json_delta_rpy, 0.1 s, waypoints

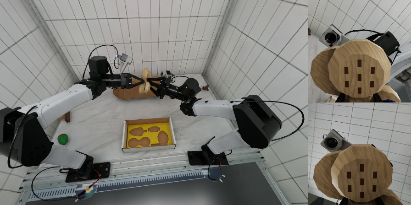R 273 -26 320, 31 91 27, 19 22 -96, 28. L 278 8 328, -1 -100 -10, -83 -5 56, 28. Camera -164 -1 675, 66 -7 -75, -11 -99 0

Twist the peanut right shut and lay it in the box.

{"right": {"position": {"x": -1.2, "y": -0.2, "z": -1.3}, "rotation": {"roll": -0.2, "pitch": -5.7, "yaw": -1.0}, "grip": 0.18}, "left": {"position": {"x": -0.9, "y": 1.7, "z": -1.3}, "rotation": {"roll": 5.6, "pitch": 25.8, "yaw": 9.2}, "grip": 0.19}}
